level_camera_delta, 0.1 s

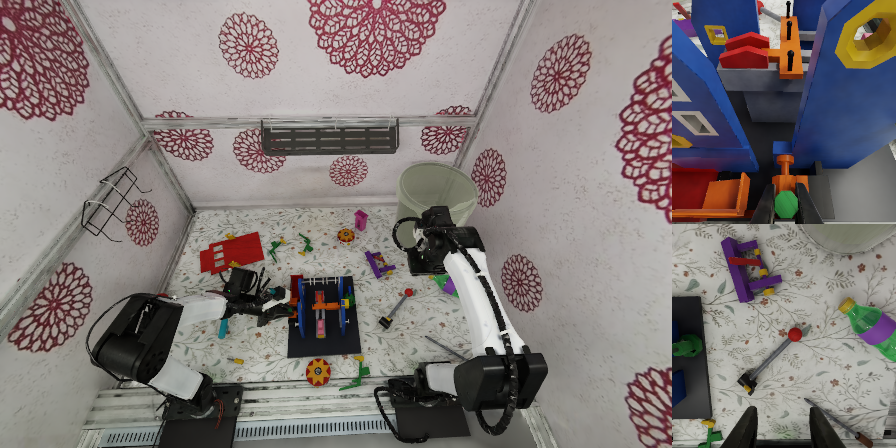R 241 651 398, -1 95 31, 100 -1 4, 36. L -145 817 338, 86 51 4, 5 -2 -100, 11. Camera 884, 0 76 65, 100 0 0

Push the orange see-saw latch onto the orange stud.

R500500500500500500501 L510496500503501497489
